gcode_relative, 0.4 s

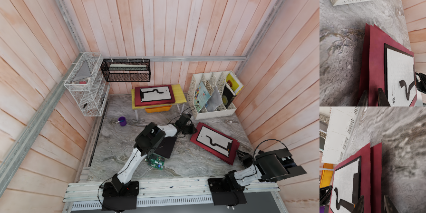R 175 -446 38, 88 13 -45, -34 -48 -81, 26. L 343 -194 39, 12 -83 -55, -33 -55 76, 13. Camera -104 103 896, 62 -4 -78, -4 -100 2

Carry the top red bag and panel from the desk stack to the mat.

T1 G91 G1 X-0.5 Y-1.3 Z0.3 A-0.2 B0.1 C0.2 S25.5
T2 G91 G1 X-8.3 Y-13.2 Z0.1 A0.1 B-0.1 C0.1 S10.3
